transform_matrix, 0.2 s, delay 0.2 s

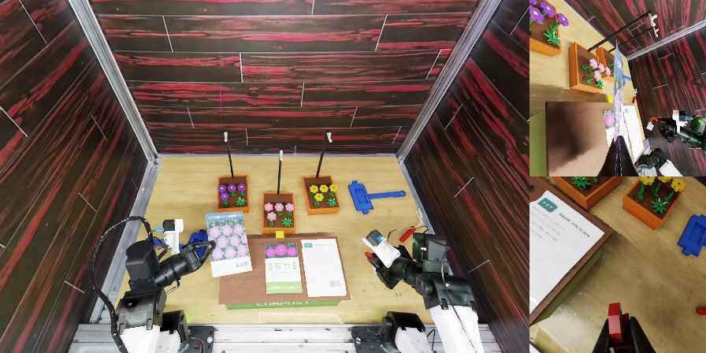R 183 -258 168, 57 32 -76, 63 -76 16, 18. L 193 201 237, 67 -70 -27, -18 -50 85, 2. Camera -116 53 914, 63 0 -78, 0 -100 0
right matrix: 0.523 0.633 0.571 0.183 0.568 -0.758 0.320 -0.258 0.635 0.157 -0.756 0.168; gripper: 0.018
left matrix: 0.724 -0.181 0.666 0.193 0.515 -0.501 -0.696 0.201 0.460 0.846 -0.269 0.237; gripper: 0.002

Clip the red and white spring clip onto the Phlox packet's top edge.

right matrix: 0.154 0.763 0.628 0.184 0.678 -0.544 0.494 -0.210 0.719 0.349 -0.601 0.193; gripper: 0.006
left matrix: 0.509 -0.352 0.786 0.199 0.671 -0.410 -0.618 0.177 0.539 0.842 0.028 0.309; gripper: 0.000
